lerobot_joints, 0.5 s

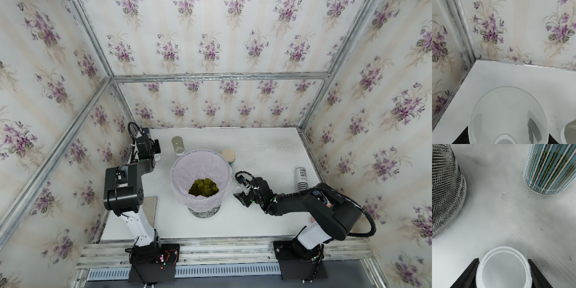R joints 36 91 23 27 -7 -6, 268 -79 22, 53 54 -66, 71 -70 1, 49. L joints 10 108 58 26 -3 0, 519 397 135, 90 20 -39, 21 -98 -2, 49. Camera -127 53 878, 64 -2 -77, -2 -100 0
{"right_j1.pos": 36.5, "right_j2.pos": 91.2, "right_j3.pos": 22.5, "right_j4.pos": 26.8, "right_j5.pos": -6.6, "right_j6.pos": -5.5, "right_grip.pos": 53, "left_j1.pos": 9.5, "left_j2.pos": 107.6, "left_j3.pos": 58.5, "left_j4.pos": 25.9, "left_j5.pos": -3.1, "left_j6.pos": 0.3, "left_grip.pos": 52}

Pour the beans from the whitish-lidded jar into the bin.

{"right_j1.pos": 36.0, "right_j2.pos": 91.8, "right_j3.pos": 22.3, "right_j4.pos": 26.6, "right_j5.pos": -7.3, "right_j6.pos": -5.5, "right_grip.pos": 34, "left_j1.pos": 10.0, "left_j2.pos": 109.1, "left_j3.pos": 56.7, "left_j4.pos": 31.0, "left_j5.pos": -0.5, "left_j6.pos": 0.5, "left_grip.pos": 33}
